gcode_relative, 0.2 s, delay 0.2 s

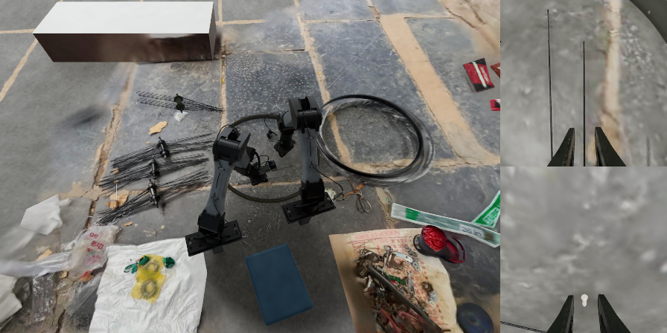R 369 -256 15, 1 -1 -100, 45 -89 1, 27. L 256 -114 16, -8 -64 -76, -99 11 1, 23. Camera -344 167 1143, 52 -17 -84, -32 -95 0

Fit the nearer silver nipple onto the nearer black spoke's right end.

T1 G91 G1 X0.1 Y0.4 Z0.3 A0.0 B0.0 C0.0 S25.8
T2 G91 G1 X0.0 Y0.0 Z0.0 A0.0 B0.0 C0.0 S22.1
